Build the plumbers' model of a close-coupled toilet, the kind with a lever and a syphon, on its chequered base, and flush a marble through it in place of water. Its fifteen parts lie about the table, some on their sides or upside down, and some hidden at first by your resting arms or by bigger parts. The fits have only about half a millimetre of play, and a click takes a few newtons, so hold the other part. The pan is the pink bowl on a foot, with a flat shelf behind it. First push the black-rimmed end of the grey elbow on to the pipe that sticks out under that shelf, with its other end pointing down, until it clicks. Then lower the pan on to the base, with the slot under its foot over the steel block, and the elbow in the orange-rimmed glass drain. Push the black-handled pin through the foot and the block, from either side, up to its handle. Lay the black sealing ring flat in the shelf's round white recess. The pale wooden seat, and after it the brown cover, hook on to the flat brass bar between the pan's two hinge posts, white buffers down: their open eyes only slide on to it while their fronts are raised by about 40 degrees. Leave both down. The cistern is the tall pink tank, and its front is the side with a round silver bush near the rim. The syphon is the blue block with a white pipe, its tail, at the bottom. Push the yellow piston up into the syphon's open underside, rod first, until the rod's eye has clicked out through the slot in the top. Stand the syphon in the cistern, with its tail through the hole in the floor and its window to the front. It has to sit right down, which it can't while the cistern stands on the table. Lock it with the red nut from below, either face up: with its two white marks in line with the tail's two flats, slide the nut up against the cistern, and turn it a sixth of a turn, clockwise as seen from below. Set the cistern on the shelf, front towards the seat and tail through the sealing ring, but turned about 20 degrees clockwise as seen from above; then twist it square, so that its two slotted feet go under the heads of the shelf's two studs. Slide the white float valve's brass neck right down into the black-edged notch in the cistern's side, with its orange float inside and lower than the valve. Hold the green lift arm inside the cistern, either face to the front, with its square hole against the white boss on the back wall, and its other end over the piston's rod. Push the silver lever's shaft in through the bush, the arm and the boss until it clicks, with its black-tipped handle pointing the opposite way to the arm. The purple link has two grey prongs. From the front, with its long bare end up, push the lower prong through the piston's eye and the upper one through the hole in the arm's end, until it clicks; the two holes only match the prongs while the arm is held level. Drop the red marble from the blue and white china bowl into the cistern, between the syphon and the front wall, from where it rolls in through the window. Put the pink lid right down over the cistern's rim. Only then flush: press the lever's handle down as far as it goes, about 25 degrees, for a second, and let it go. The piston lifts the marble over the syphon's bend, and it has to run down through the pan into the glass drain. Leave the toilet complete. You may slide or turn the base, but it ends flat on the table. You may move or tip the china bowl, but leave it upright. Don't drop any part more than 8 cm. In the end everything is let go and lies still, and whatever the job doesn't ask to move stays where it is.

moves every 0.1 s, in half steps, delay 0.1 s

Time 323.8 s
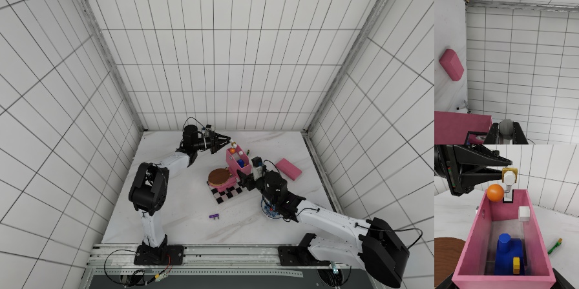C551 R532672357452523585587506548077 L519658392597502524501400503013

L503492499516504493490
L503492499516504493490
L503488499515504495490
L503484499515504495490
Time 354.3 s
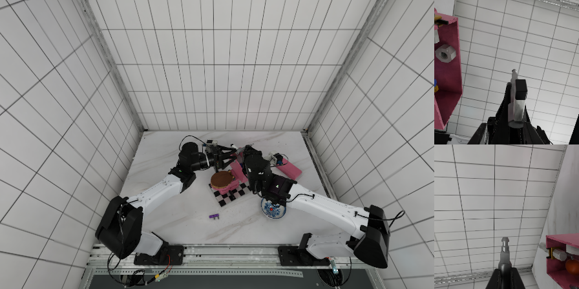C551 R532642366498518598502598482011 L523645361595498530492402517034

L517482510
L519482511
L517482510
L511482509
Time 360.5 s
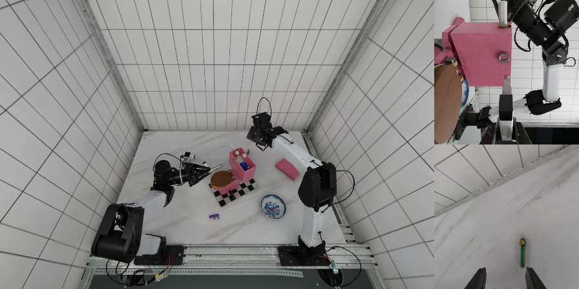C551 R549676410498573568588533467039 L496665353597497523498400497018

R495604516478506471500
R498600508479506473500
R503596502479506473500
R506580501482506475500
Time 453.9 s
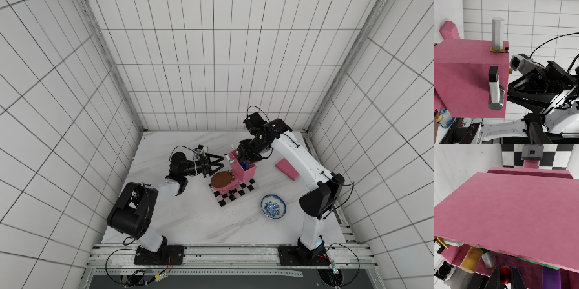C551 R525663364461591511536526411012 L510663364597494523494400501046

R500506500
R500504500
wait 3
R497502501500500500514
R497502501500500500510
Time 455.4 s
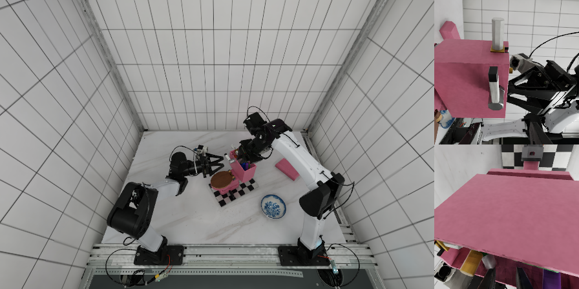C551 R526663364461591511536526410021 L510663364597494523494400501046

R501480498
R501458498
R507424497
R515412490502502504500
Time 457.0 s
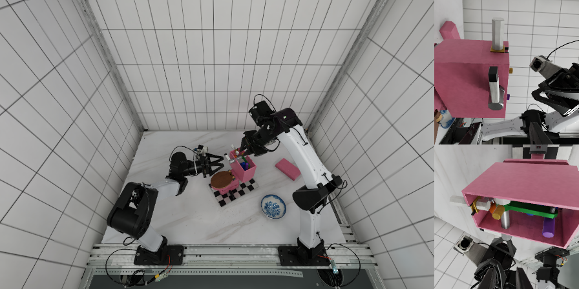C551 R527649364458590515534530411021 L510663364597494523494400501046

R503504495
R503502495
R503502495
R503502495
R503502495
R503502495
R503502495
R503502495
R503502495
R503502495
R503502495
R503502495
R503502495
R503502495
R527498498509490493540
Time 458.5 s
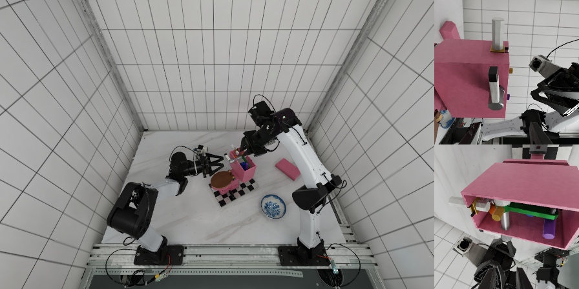C551 R527649364458590514534530411021 L510663364597494523494400501046

R552494503522480487540
R573490507533470485540
R584474511544464485533
R580460518554460488524
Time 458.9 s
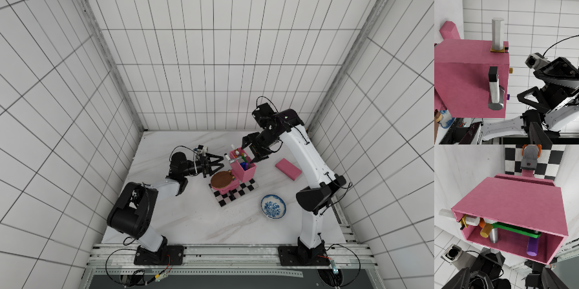C551 R534652363463592512544529415077 L510663364597494523494400501046

R573456530560458489508
R566460542563456489500
R560460555567456489500
R558460563571454491500
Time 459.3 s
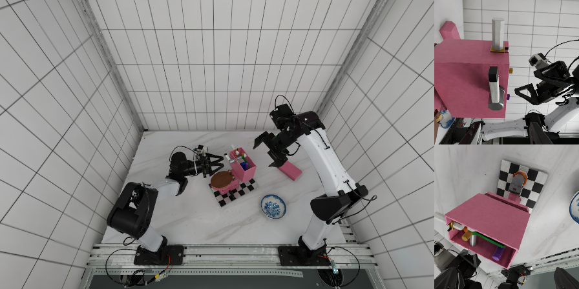C551 R548650360468593518560535429092 L510663364597494523494400501046

R557460564573454490500
R559462566575454491500
R557462564576454490500
R557470569576452490500
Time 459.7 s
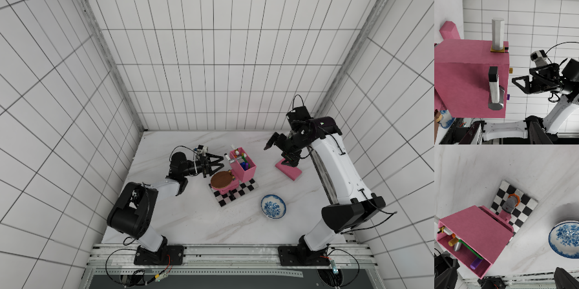C551 R561651361469591528575541448092 L510663364597494523494400501046

R554476570579452489500
R553490571579450489500
R551500570579450489500
R532484571571460491500
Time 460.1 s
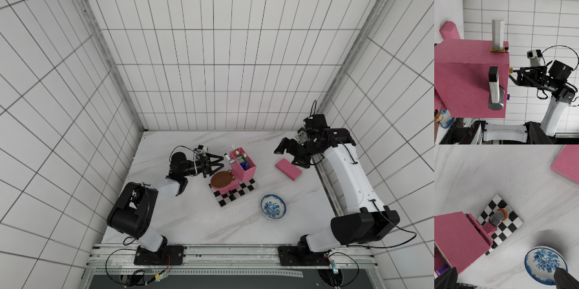C551 R573657362468587538585544470092 L510663364597494523494400501046

R525490571571462491500
R525498571571464491500
R534512564568464492500
R542514567569466490500
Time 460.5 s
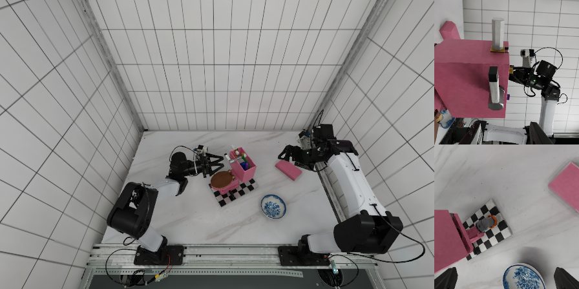C551 R580666363463582544589545490092 L510663364597494523494400501046

R539512570571466487500
R538516569571464487500
R526492565566472488500
R530492567567472486500
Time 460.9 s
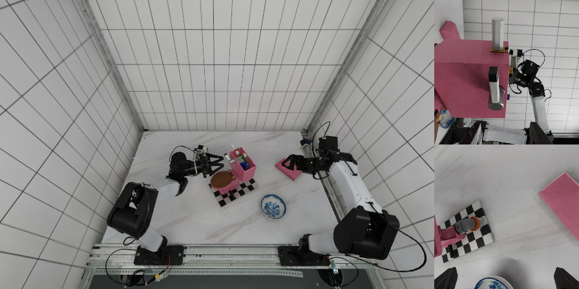C551 R587678364460578548590544505092 L510663364597494523494400501046

R534500564567470486500
R545520562567468486500
R533508557558474486500
R532512559558472486500
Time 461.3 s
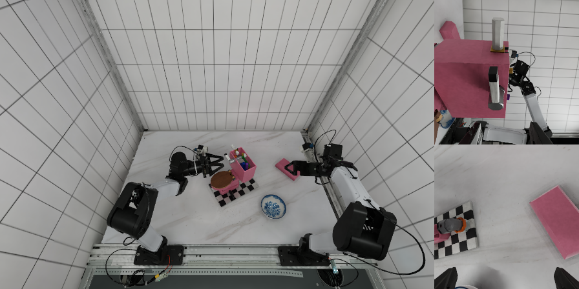C551 R593686366456571555590540519092 L510663364597494523494400501046

R536516557561470483500
R546532556561468483500
R538520549553474485500
R536516552557472483500
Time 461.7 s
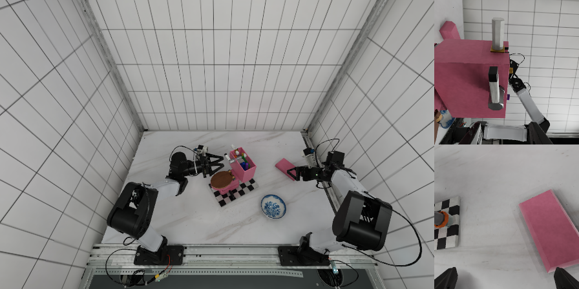C551 R599696367452566557588535532092 L510663364597494523494400501046

R539516551560470482500
R546530548560472482500
R538524542552476483500
R530512539552476483500
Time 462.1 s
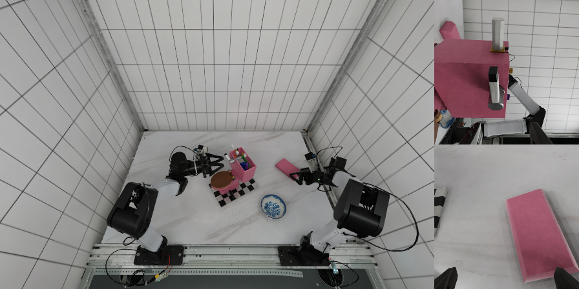C551 R604705369448561560585529544092 L510663364597494523494400501046

R527500540551478481500
R528502538547480484500
R528502535544482485500
R525496536542484485500
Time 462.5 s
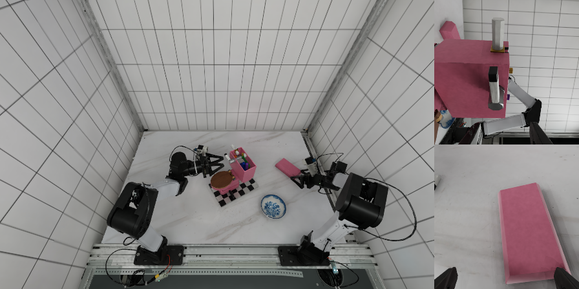C551 R608711370445557561582522553092 L510663364597494523494400501046

R522488537540486487500
R522484537539488486500
R524482538538490488500
R524484538538490488500
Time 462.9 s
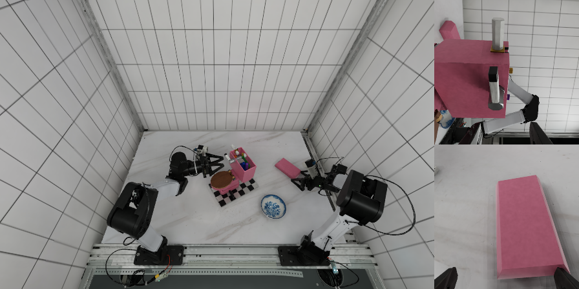C551 R609715370443555561580518558092 L510663364597494523494400501046

R524486538535490488500
R521482536535492488500
R516476535532492489500
R514472534529494490500
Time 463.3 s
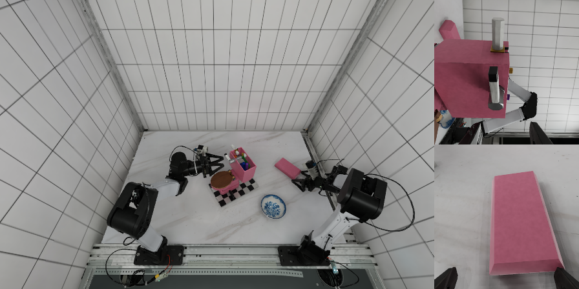C551 R611716371442553562578515560092 L510663364597494523494400501046

R514472532528496491500
R514474532528496491500
R512476531526496492500
R513478529524496491500
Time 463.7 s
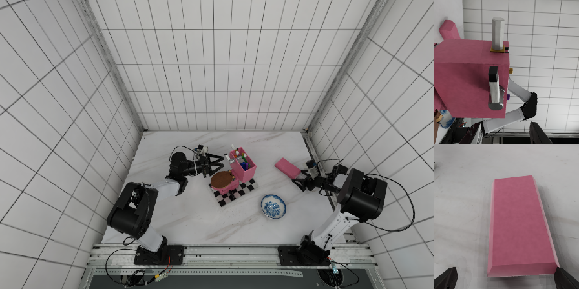C551 R611716372442552563578513561092 L510663364597494523494400501046

R513482524521498492500
R513486522517500491500
R511490516513500494500
R508494510508500495500
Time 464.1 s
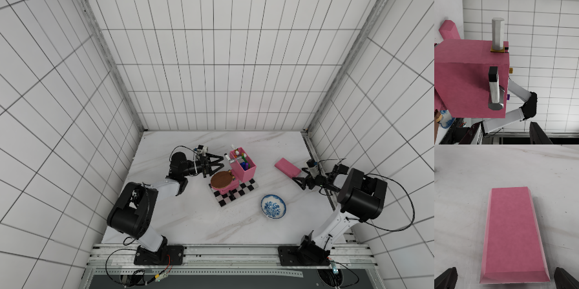C551 R612714374442548566577507563092 L510663364597494523494400501046

R504498505
hold
hold
hold
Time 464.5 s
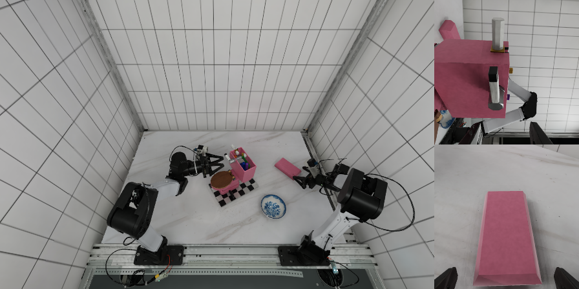C551 R613713375443547567577504563092 L510663364597494523494400501046

hold
R489514510
R479524520497496501500
R475530527
R473528526
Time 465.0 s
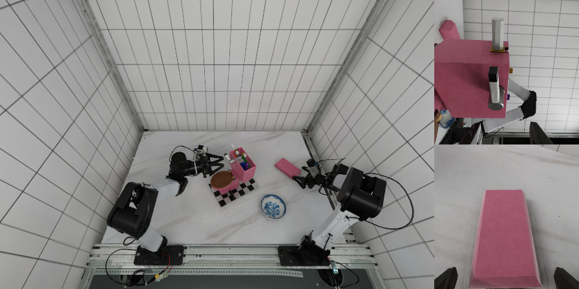C551 R612715376442547567577504564092 L510663364597494523494400501046

R480520525
R488514523499500497500
R490514520
R492512514
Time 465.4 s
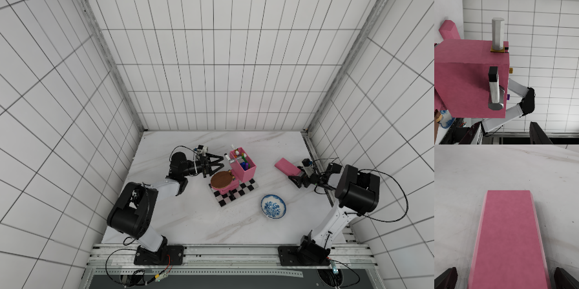C551 R609719379440546565575505566092 L510663364597494523494400501046

R492512514
R492512514
R489516514
R490514513
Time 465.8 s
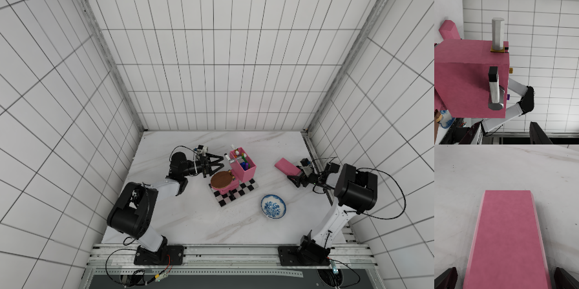C551 R608720380440546565575504566092 L510663364597494523494400501046

R491510511
R495506509
R497504505
R495506504
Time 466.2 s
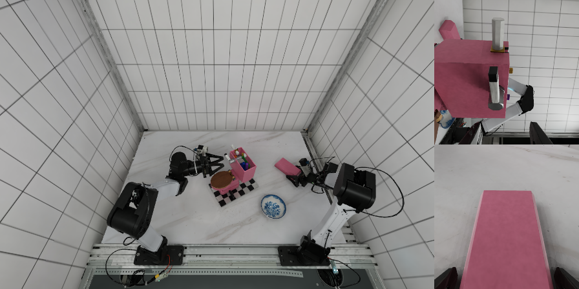C551 R607721381440546565575504566092 L510663364597494523494400501046

R496506502
R496506502
R496504502
R497504501
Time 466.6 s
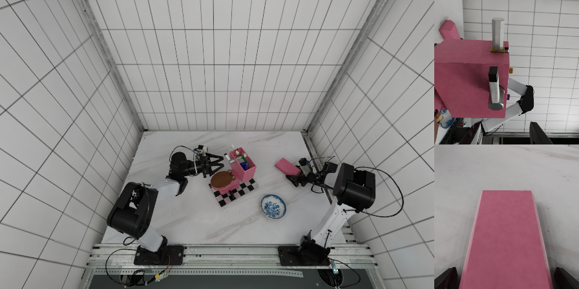C551 R607721382441547565575504566092 L510663364597494523494400501046

hold
hold
hold
hold
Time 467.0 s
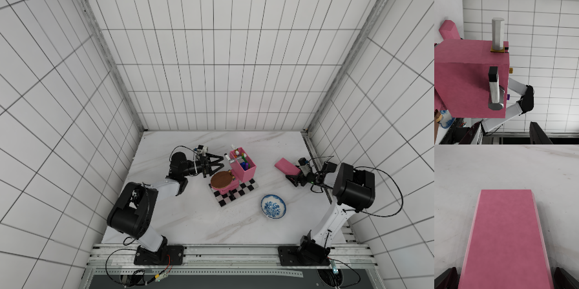C551 R607722382441548565576505565092 L510663364597494523494400501046

R498500499500500500460
R498500499500500500460
R498500499500500500460
R498500499500500500460
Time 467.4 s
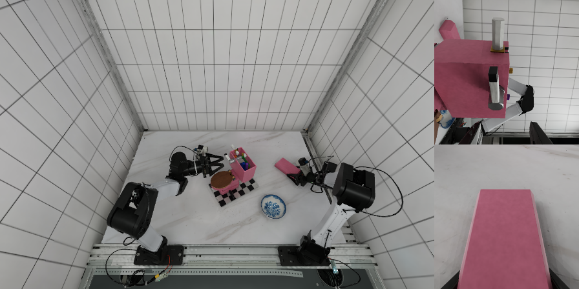C551 R607722382441548565576504565070 L510663364597494523494400501046

R498500499500500500460
R498500499500500500460
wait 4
R498466496
R498432496
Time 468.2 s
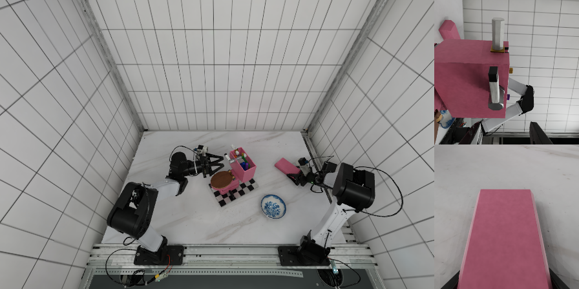C551 R607722382441548565576504565070 L510663364597494523494400501046

R476398490499502502490
R458370489
R433362483502504501490
R418374474498508503490
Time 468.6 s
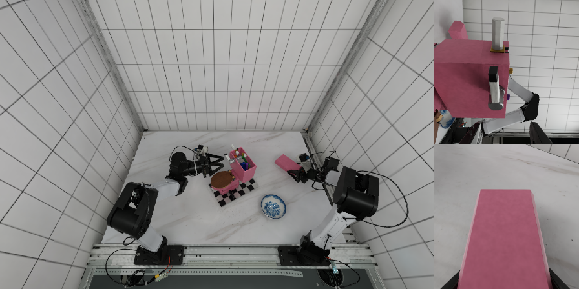C551 R603709381442548566576503565070 L510663364597494523494400501046

R415388467494512506490
R418394469491514507490
R423392473492516505490
R426392472492518505490
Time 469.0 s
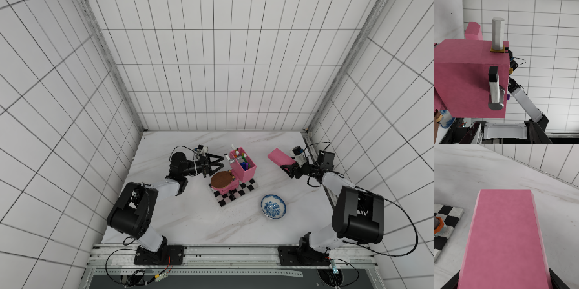C551 R587691377443548566577504564070 L510663364597494523494400501046

R426390472492520505490
R428386476495520504490
R432376480498520503490
R435368484501522503490
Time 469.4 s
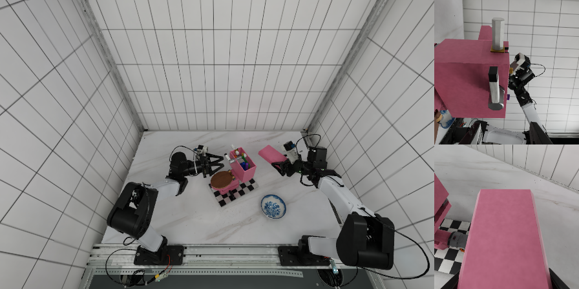C551 R572677371444551566579508561070 L510663364597494523494400501046

R436366483501522503490
R435368480501524503490
R438370479501524503490
R441370478502526504490
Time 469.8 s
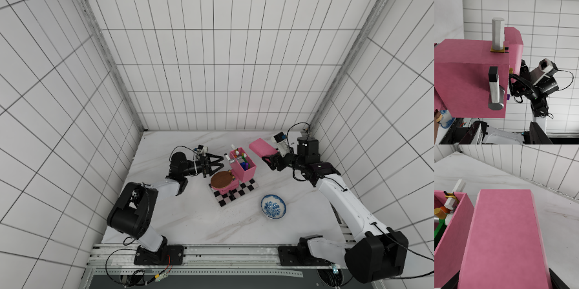C551 R556660368447552567581509558070 L510663364597494523494400501046

R441370478502526504490
R439378482502528504490
R446440489501526503490
R458498491499526502490
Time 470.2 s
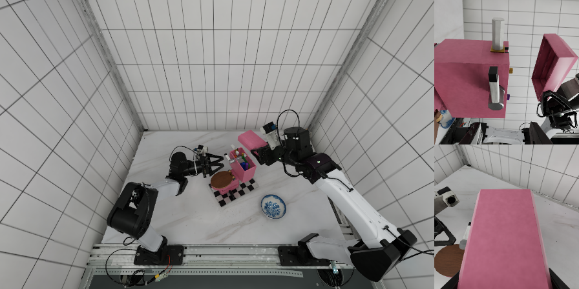C551 R541643362448551569583511554070 L510663364597494523494400501046

R476532497500526500490
R484538507503522502490
R488524516509518505490
R491506523515516509490
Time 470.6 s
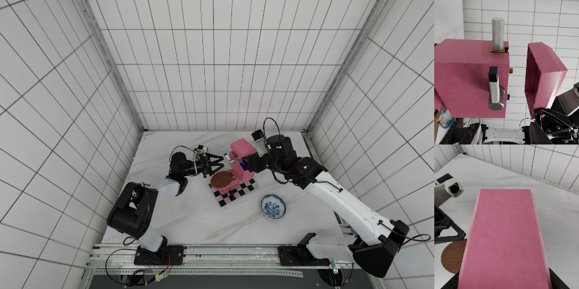C551 R534652358455559567587511549070 L510663364597494523494400501046

R491490523517514510490
R489480522519510511490
R492474521519508511490
R497474521519508511490
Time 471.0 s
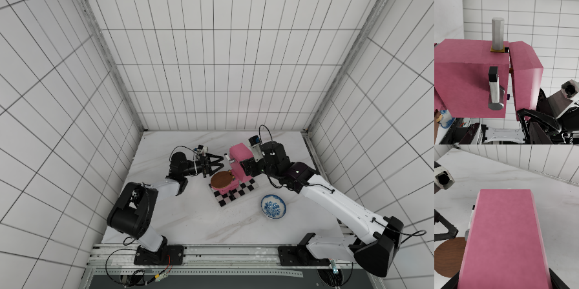C551 R533659358458559569588510545070 L510663364597494523494400501046

R499478518515506509490
R501482514514506508490
R500484512512504507490
R501484510512504507490
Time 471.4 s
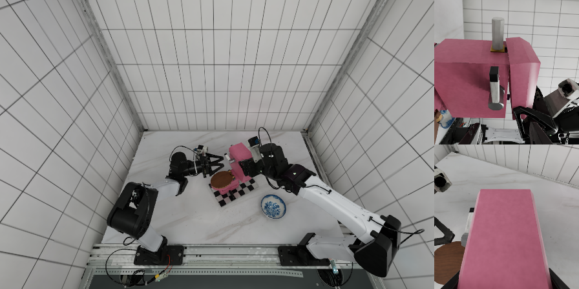C551 R532660359458557571589510545070 L510663364597494523494400501046

R502482508510504506490
R504480505509504505490
R505478503509504505490
R505478503507504504490
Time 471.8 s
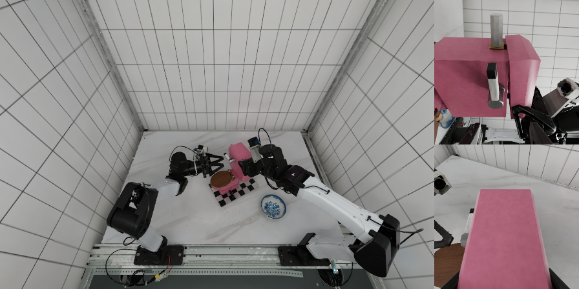C551 R532661360457555572589511544070 L510663364597494523494400501046

R505478503507504504490
R505478503507502504490
R505478503507502504490
R505478503507502504490
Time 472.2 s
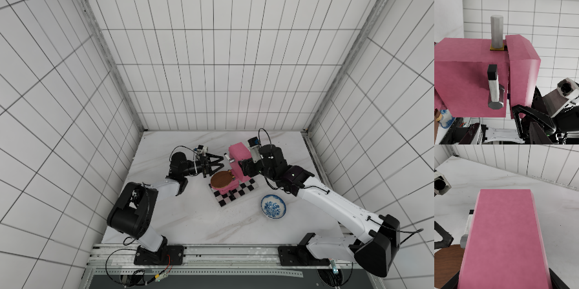C551 R532661360457555572589511544070 L510663364597494523494400501046

R502480504507502504490
R502484504505502503490
R501488505
R500492504
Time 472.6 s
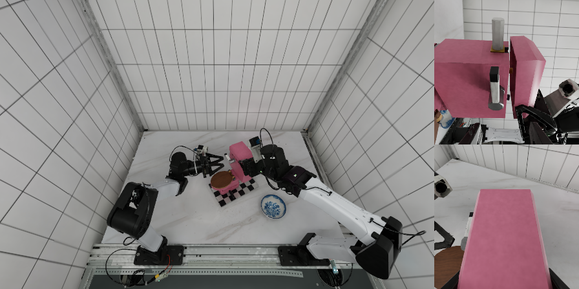C551 R533659360458553573589511544070 L510663364597494523494400501046

R498492503
R500492504
R498494503
R499496502
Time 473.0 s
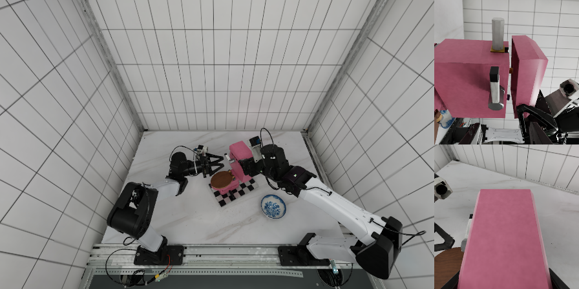C551 R532659360457552574589511544070 L510663364597494523494400501046

hold
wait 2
R502502501
R503506499
R503508499
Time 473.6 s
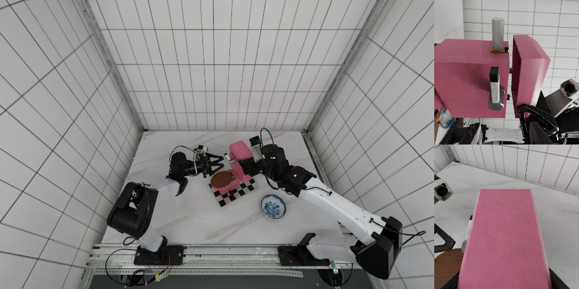C551 R532659360457552574589511544070 L510663364597494523494400501046

R501512498
R501514498
R501514498
R499514497
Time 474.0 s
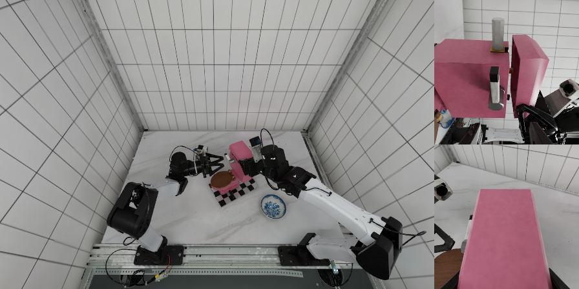C551 R532659360457551574589511544070 L510663364597494523494400501046

R499514497
R501514498
R501512498
R501510498
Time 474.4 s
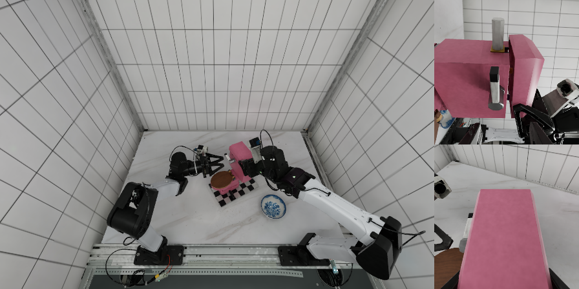C551 R532661360457552574589511544070 L510663364597494523494400501046

R499510497
R501510498
R501510498
R501508498
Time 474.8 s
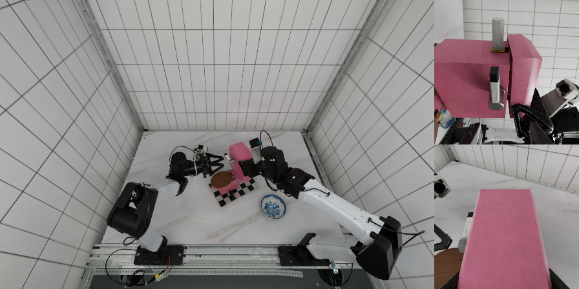C551 R532661360457551574589511544070 L510663364597494523494400501046

R499506497
R501506498
R501508498
R501508498
R499506497
hold
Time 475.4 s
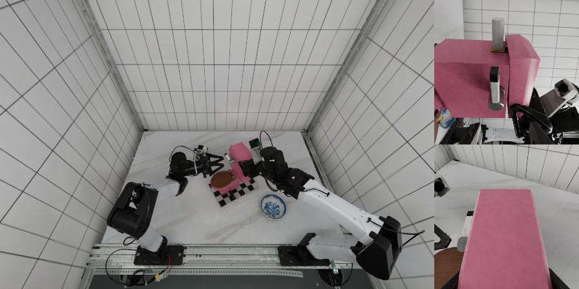C551 R532662360457552574589511544070 L510663364597494523494400501046

hold
R500502496
R500500493
R499500490
R499502490
R497504489
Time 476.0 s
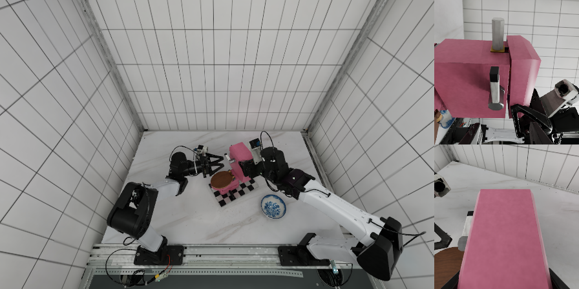C551 R533661360457551574589511544070 L510663364597494523494400501046

R496504488
R497504489
R498504492
R498506492502502497490
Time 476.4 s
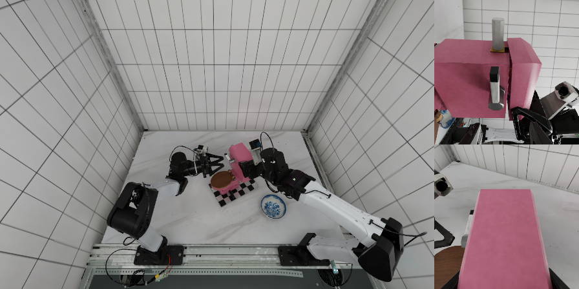C551 R532661359457551574589512544070 L510663364597494523494400501046

R500508493
R499508495505500496490
R498506496
R498506496505500496490
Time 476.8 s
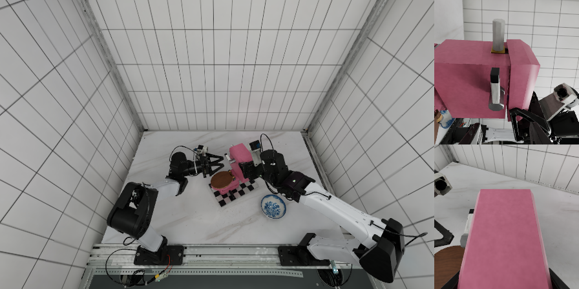C551 R532662359458550576590511543070 L510663364597494523494400501046

R496506495506500494490
R496508495506498494490
R496508495506498494490
R496508495506498494490
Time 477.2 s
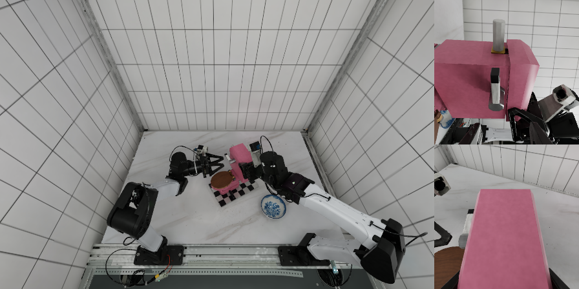C551 R533662359459548577590509543070 L510663364597494523494400501046

R496508495507498492490
R496508495504498493490
R498508496501498494490
R498508499501498494490
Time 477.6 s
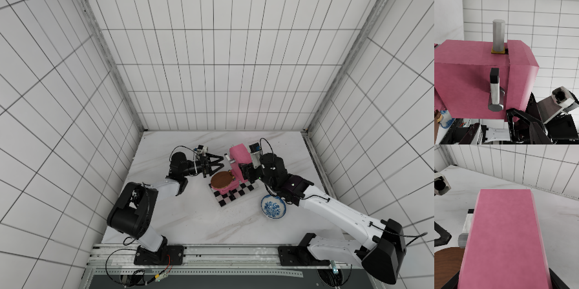C551 R532663358459546578590507543070 L510663364597494523494400501046

R501510503501498494490
R501508503
R502508504
R501508503
